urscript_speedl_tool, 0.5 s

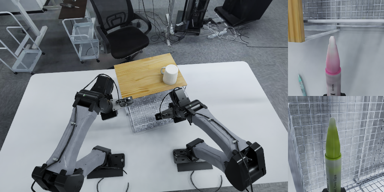R 149 755 355, -11 91 40, -26 -41 87, 12. L -158 648 318, 9 94 32, 28 28 -92, 12. Camera 854, -1 85 52, 100 1 0

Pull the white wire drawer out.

speedl(in_tool([0.000, 0.000, 0.000, 0.00, 0.00, 0.01]), a=5) # right
rq_move(255) # right
speedl(in_tool([-0.001, 0.001, 0.000, 0.00, 0.00, 0.00]), a=5) # left
rq_move(255) # left
